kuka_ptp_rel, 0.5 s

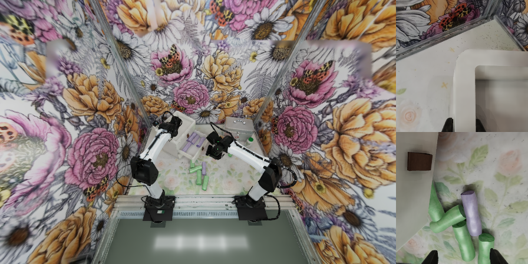R joints 43 95 86 -62 -4 61, 264 -41 179, 19 26 -95, -27 -91 -30, 49. L joints -17 98 97 -69 -44 -71, 388 308 262, 44 59 -68, 85 -51 11, 17. Camera -128 55 901, 65 -1 -76, -1 -100 1

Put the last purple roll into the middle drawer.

R: PTP_REL {A1 -0.41, A2 1.61, A3 -14.42, A4 14.88, A5 -8.44, A6 -7.00}
R: GRIP(50.2)
L: GRIP(3.1)
